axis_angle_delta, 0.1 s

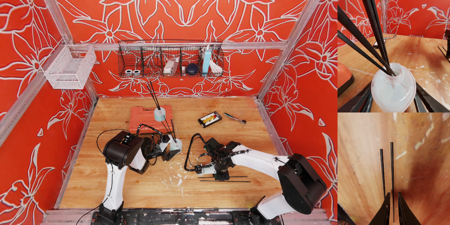R 187 -164 23, 0 0 -100, 100 1 0, 16. L 345 35 40, 41 -90 -18, -91 -41 0, 68. Camera -130 69 877, 65 0 -76, 0 -100 0

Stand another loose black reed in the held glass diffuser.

right position: 0.0 -0.1 0.0; rotation: 0.29 0.44 -0.85 0.3; gripper: 1.6
left position: 0.0 0.0 0.0; gripper: 5.9
